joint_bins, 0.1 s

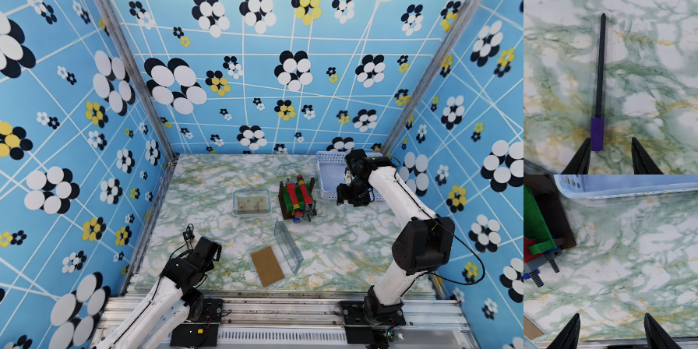R joints 8 101 92 -77 -1 13, 337 -253 167, 8 2 -100, -9 -100 -2, 60. L joints -28 33 22 -58 -25 -47, 151 306 68, 48 24 -84, 40 -91 -2, 34. Camera -124 65 896, 64 1 -77, 1 -100 0

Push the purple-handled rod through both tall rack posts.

128 128 128 128 128 128 162 139 126 128 127 134 136 90
